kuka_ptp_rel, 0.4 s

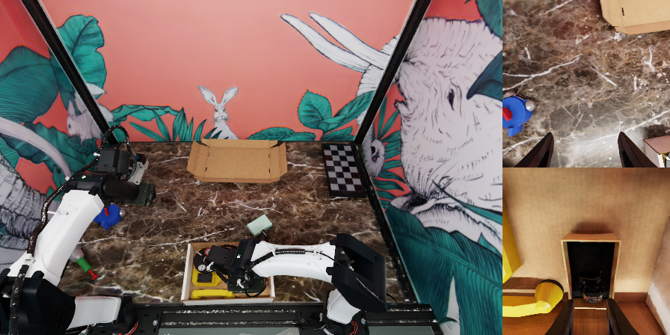R joints 73 92 58 -55 3 72, 91 -48 48, 5 1 -100, 1 -100 -1, 29. L joints -4 76 71 -55 1 4, 326 274 193, 49 -6 -87, -15 -99 -2, 64. Camera -126 -58 870, 64 -1 -77, -1 -100 0

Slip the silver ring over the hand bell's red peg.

R: PTP_REL {A1 0.27, A2 0.75, A3 -1.37, A4 2.07, A5 0.00, A6 0.25}
R: GRIP(28.2)
L: PTP_REL {A1 -0.04, A2 -0.11, A3 -0.23, A4 0.20, A5 0.04, A6 -0.01}
L: GRIP(64.4)
